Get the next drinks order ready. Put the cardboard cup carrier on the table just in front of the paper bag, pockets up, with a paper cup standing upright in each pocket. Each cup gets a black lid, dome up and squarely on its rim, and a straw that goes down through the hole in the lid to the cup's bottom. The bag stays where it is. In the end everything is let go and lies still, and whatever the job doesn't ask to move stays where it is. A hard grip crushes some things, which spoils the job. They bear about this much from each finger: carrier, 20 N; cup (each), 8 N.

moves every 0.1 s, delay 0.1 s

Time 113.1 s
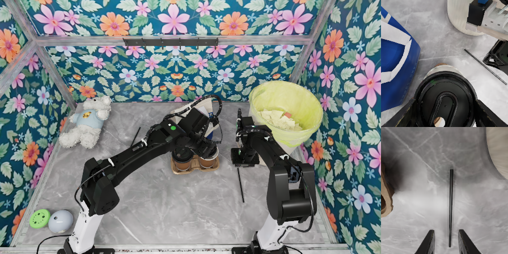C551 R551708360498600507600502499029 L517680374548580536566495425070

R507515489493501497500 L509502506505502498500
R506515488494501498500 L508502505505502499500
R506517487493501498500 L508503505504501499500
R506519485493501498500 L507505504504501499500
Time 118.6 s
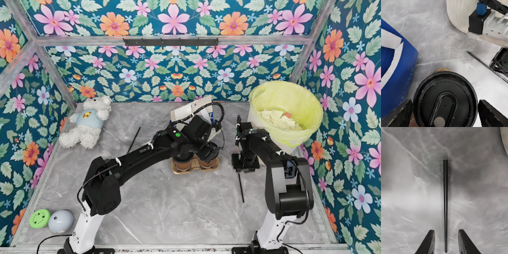C551 R553715357500600501600500498029 L520687376549578539564498423082

hold
R499505503502500500500 L500497500
R499510506503500500500 L500495500
R499516506 L500492500
R498520506 L499491500
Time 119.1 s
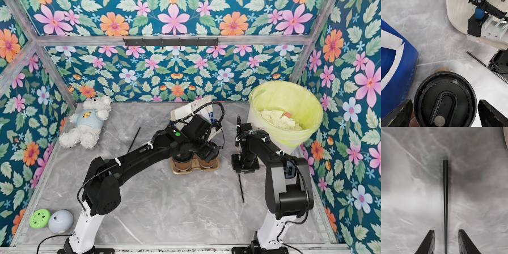C551 R553717357500600502600500498029 L520686376549578539564498423082

R499522504 L498487498
R499523501499500499500 L496485496
R499520500497500499500 L491480493499502499500
R499517499497500499500 L485476490498503497500
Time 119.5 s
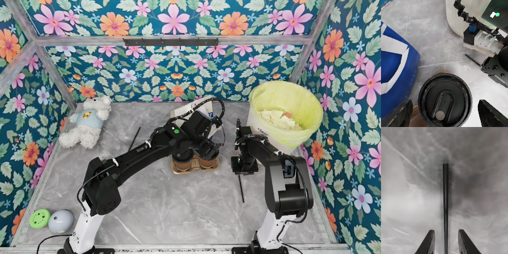C551 R553721358500600504600500498029 L520681376550577540564498423082

R500512499 L476470487500505496500
R500510498 L467462487502507494500
R500508499 L468465490503506494500
R500508499 L469467493505507493500
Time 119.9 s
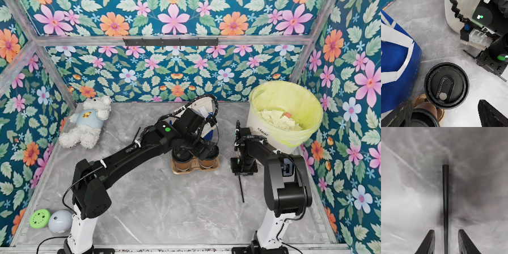C551 R553723358500600503600500498029 L513675372552577538562497422082

R500508499 L470472492505508493500
R500508498 L467475491505509493500
R500506499 L468472492506508493500
R500504499 L473471493506508492500
